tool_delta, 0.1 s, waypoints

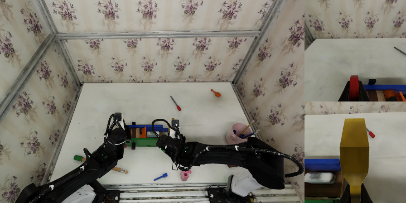R 101 763 424, -3 50 87, 100 3 2, 12. L -148 692 444, -2 26 96, 100 0 2, 12. Camera 875, 0 77 64, 100 0 0

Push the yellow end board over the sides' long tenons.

R500506501496501498488 L495502501497497502488
